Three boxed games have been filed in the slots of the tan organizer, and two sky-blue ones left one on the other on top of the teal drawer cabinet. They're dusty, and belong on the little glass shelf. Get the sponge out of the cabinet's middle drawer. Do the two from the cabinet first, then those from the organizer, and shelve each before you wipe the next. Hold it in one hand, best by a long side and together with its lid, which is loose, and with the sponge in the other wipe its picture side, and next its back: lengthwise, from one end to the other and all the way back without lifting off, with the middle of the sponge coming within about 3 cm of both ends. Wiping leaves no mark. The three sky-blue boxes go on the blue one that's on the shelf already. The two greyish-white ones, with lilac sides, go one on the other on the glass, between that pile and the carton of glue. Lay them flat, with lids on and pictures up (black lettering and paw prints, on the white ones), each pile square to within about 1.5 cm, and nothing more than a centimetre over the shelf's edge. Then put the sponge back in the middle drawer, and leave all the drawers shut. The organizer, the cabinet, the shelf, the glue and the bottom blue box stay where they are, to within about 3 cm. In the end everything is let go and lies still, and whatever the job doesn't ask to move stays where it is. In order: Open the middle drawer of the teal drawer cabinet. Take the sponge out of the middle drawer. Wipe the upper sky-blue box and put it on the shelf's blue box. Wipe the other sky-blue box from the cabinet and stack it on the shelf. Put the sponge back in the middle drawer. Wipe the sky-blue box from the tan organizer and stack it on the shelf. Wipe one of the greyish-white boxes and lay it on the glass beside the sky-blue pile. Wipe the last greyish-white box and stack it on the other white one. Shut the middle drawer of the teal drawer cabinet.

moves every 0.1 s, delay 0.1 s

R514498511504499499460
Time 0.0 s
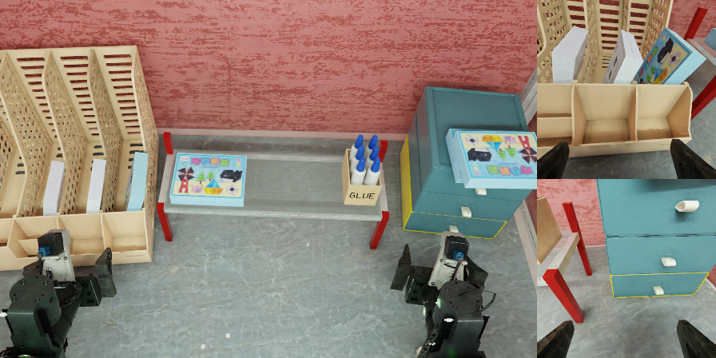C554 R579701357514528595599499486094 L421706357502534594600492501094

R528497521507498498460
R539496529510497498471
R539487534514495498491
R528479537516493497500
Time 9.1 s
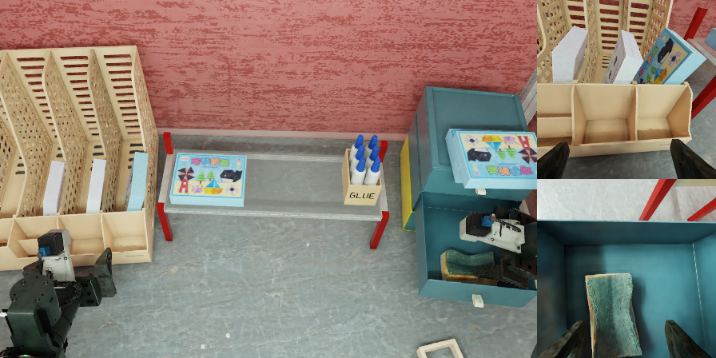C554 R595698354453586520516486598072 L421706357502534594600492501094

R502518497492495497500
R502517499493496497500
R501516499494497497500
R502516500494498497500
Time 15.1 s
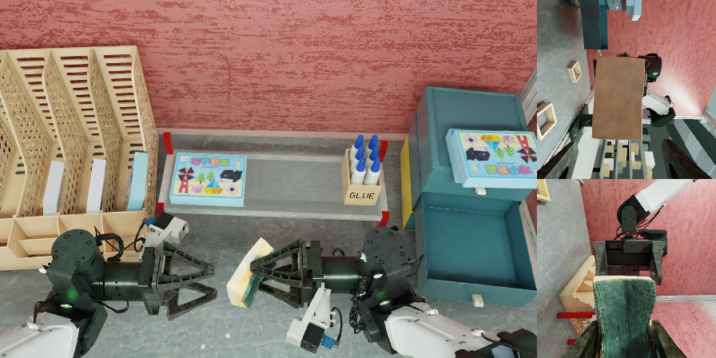C554 R497674333400501500499400502046 L484673328600501499501400502078

R501494501 L520500505501501499500
R501494500 L527501505
R501494500 L530501502
R501493500 L527499500
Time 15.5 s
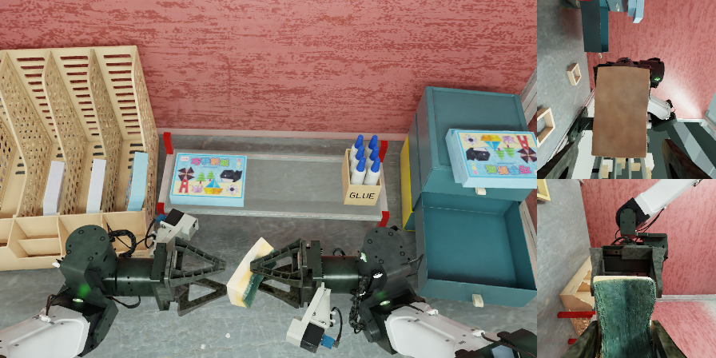C554 R497674333400502501498400502046 L489675330600501499501400504078

R501493500 L524496501502500499500
R501493500 L516497501
R501493500 L509497500
R501493500 L504499499502500500460
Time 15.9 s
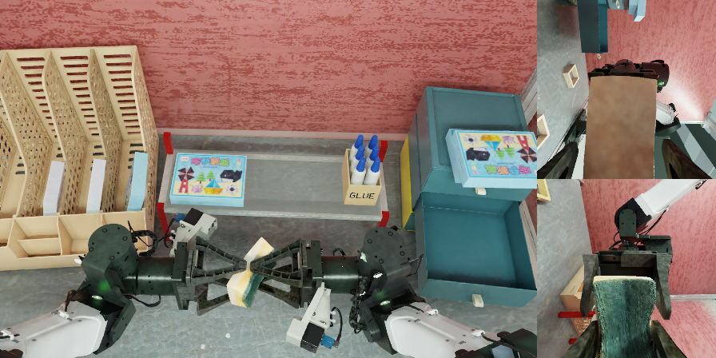C554 R497674333400502501498400503046 L495674331600501498501400504078

R501493499 L504498497502501500460
R501494499 L504498497502501500460
R500495499 L503499496502501499460
R500495499 L503499496502501499460
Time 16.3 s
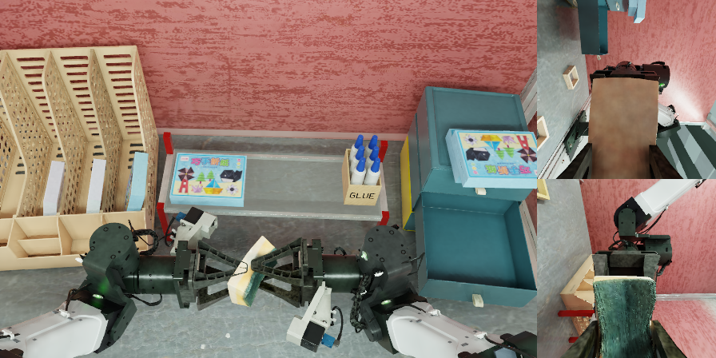C554 R497673333400502501498400503046 L495674331600501499501400504048

R500496499 L503499496502501500460
R500496499 L503499496
R500496499 L503499496
R500496498 L503499496
R500496499 L503499496
R500496499502500501527 L503499496
R500496498502500501527 L503499496
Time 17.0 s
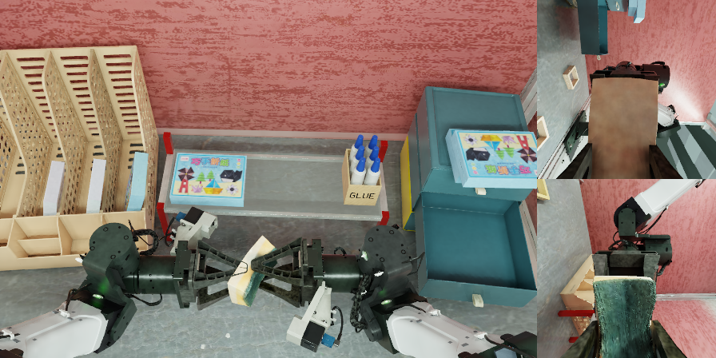C554 R497673333400502501498400503051 L495674332600501499501400504048

R500496498502500501516 L503499496
R500497499 L501498497
L499498499
L499497499
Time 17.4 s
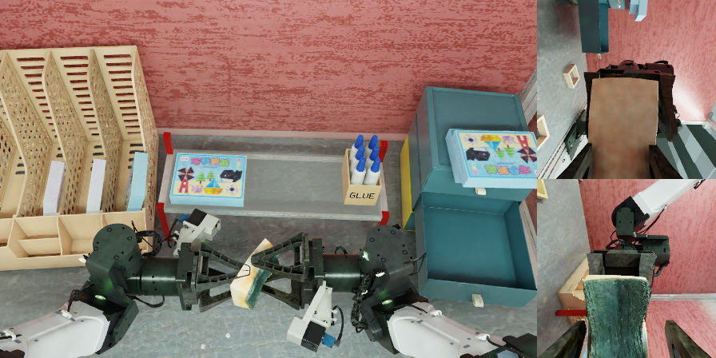C554 R497672333400502501498400502072 L496675331600502498502400504048

R520502496500499500500 L499497500
R540504493 L499497499
R555505498498504500500 L499497499
R557504501495507499500 L499497499
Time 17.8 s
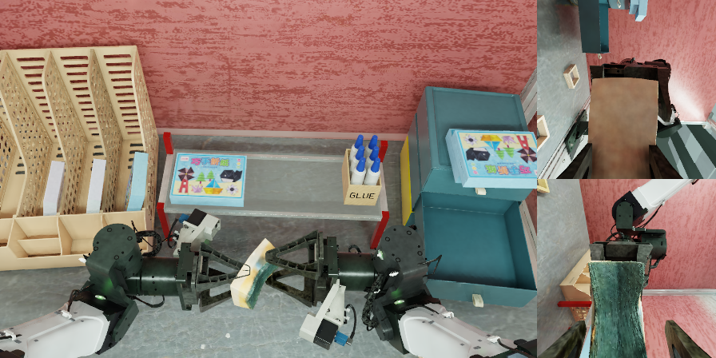C554 R505672335400501506499400500072 L496675331600502498502400503048

R554500513495516499480 L494487511508493502490
R553497523495525500480 L488476523515485504490
R557499527494532500489 L483470530520480508490
R560502530493536500500 L480470533522478511490
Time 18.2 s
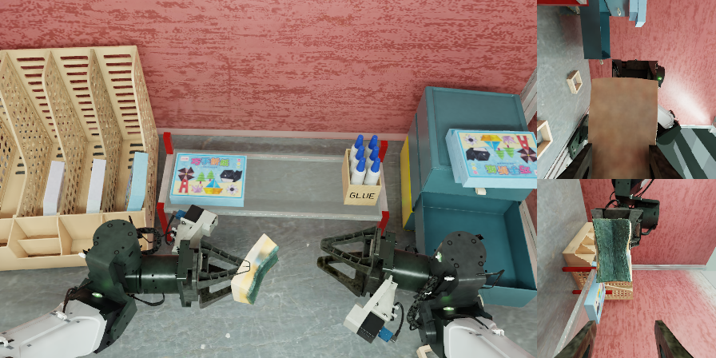C554 R525668340404500526499400499053 L496672333600504504504400497048

R566504528492538500500 L476480531520478516490
R569506525493539500500 L474491527516479520490
R573509519493539501500 L470497520514481523490
R574512515493539501500 L466498515514482526490
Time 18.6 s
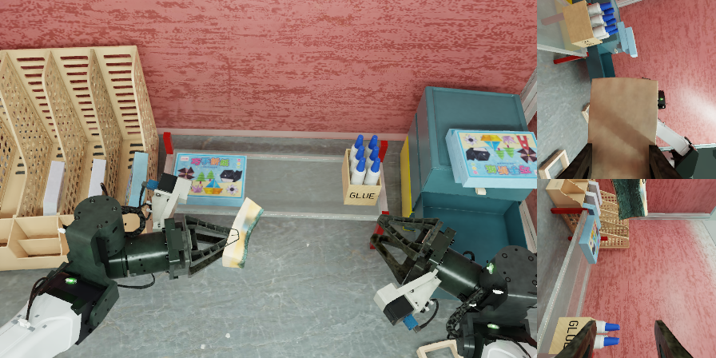C554 R547663348422500562499400499053 L490663342596514526520404478048

R577513508493540501500 L462498507514484528490
R578512503493540501500 L459499501514486530490
R577513495494539502500 L456500493513489532490
R575515491494538502500 L454502488511491534490
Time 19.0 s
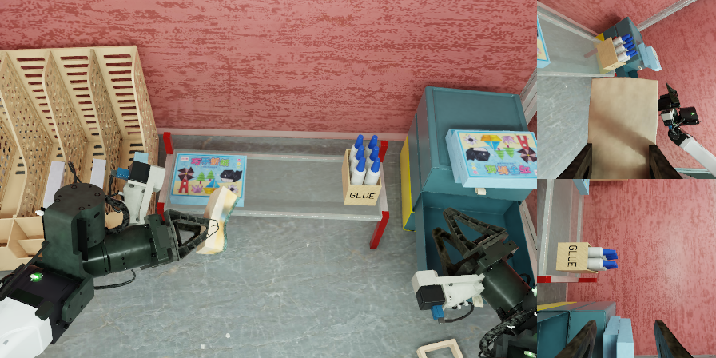C554 R572661350454500589499400500053 L481660344584531544547417469048

R566515494494534502500 L451504480510493536490
R559512500495530502500 L449505473508495538490
R543509513497523501500 L446507465506498539490
R533505522499517500500 L445507459504500540490
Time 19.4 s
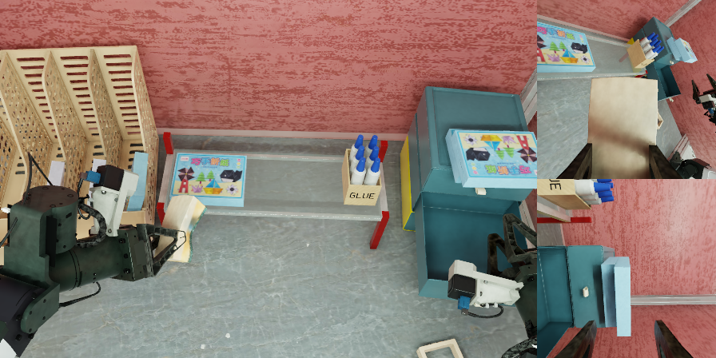C554 R592661348487501599500400501053 L468658338567551554573442464048

R521502535499511500500 L444509452501503540490
R512499541501507499500 L444511447499505541490
R504497530502503498500 L444512440496508541490
R502498516502502498500 L443512435494509541490
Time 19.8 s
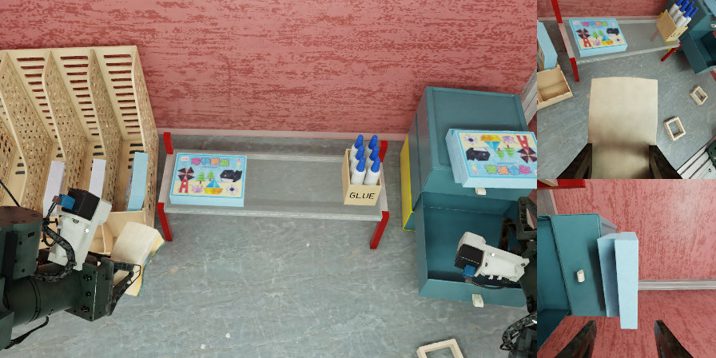C554 R599662357499504600502400504053 L453657325546569555588475458048

R502498505502501498500 L458511451494507529490
R500497504 L473510470494504518490
R499498504 L486510487495502509490
R499498504 L493506496497500505490
